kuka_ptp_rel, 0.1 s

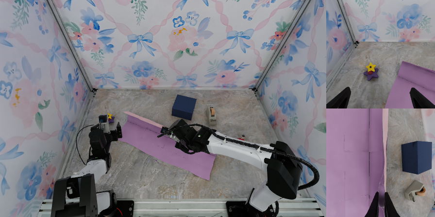R joints 54 96 70 -33 23 -25, 297 -10 135, 60 14 -79, 78 -35 53, 9. L joints 9 70 17 37 4 4, 357 352 142, 96 9 -27, 8 -100 -4, 92. Camera -123 75 874, 63 0 -78, 1 -100 0

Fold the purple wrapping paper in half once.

R: PTP_REL {A1 2.95, A2 0.59, A3 -0.38, A4 -0.29, A5 2.48, A6 2.35}
R: GRIP(0.0)
